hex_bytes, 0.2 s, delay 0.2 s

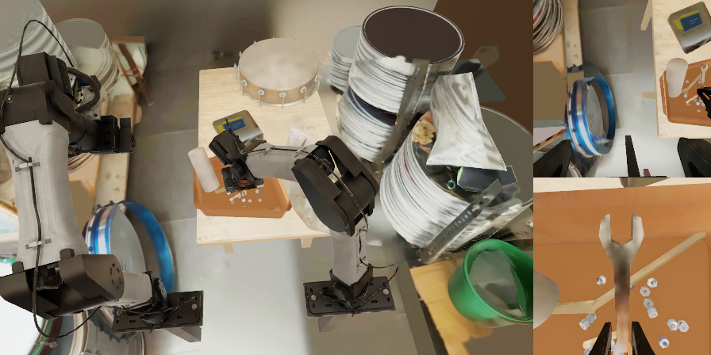R -85 790 497, -14 91 38, 96 4 28, 19. L -335 527 428, -2 88 47, 100 -2 8, 92. Camera 833, -1 84 54, 100 1 0

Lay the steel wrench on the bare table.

83A8047C97FC8EC811FFF800800800800800800000
